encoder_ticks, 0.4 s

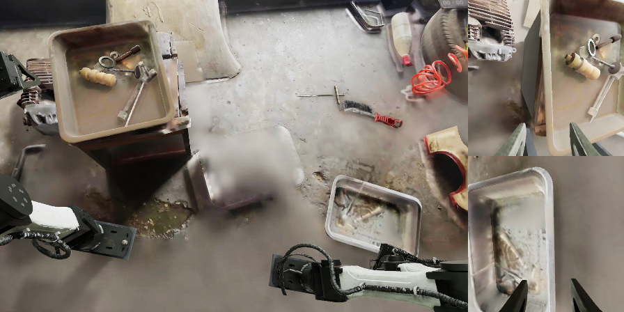R joints -77 115 23 29 -10 27, 96 -565 137, 28 -39 -88, -93 12 -35, 44. L joints 41 90 91 -78 24 11, 282 445 466, 42 -18 -89, 38 -85 35, 45. Camera 21 0 1057, 31 -4 -95, 18 -98 10
1174,3361,2307,2381,1930,2351,44,2517,3069,3081,1159,2326,2175,45

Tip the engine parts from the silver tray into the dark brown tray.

1170,3373,2299,2331,1914,2335,45,2517,3072,3076,1130,2329,2174,45
